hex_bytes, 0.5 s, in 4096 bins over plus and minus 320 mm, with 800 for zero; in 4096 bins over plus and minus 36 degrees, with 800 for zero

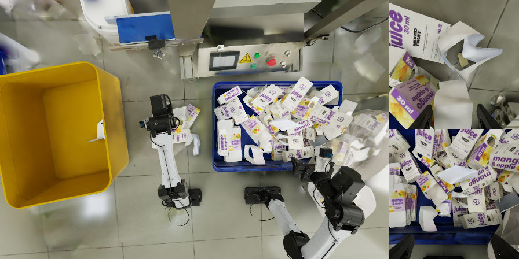R 485 749 -203, -1 89 45, 100 0 1, 95. L -63 938 -35, 7 99 9, -26 -7 96, 56. Camera 1063, 6 99 -11, 100 -6 0

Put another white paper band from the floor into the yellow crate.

80080080080080080000080080080580080C7F38AE
